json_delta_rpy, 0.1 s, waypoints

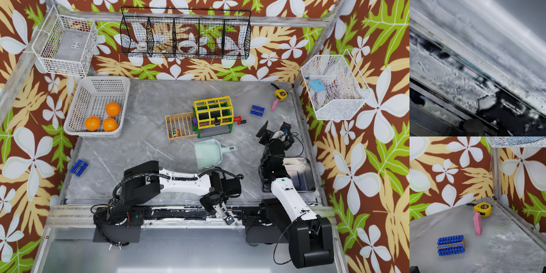R 321 -345 203, 92 -37 -13, -38 -91 -13, 92. L 39 -89 15, -14 -9 -99, -55 84 0, 32. Camera -161 -26 981, 49 -2 -87, 0 -100 2

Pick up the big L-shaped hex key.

{"right": {"position": {"x": 0.0, "y": 0.0, "z": 0.1}}, "left": {"position": {"x": -0.3, "y": -2.3, "z": -1.1}, "rotation": {"roll": -0.3, "pitch": 0.0, "yaw": 0.0}, "grip": 0.30}}
